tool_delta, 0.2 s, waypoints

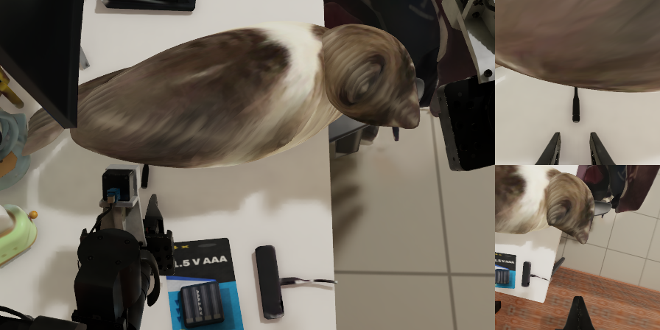R 188 463 233, -9 92 37, 97 0 23, 0. L -135 710 242, 1 48 88, 100 1 -2, 30. Camera 727, 0 92 38, 100 0 0

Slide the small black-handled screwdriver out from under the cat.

R500500500 L506501519500504500499
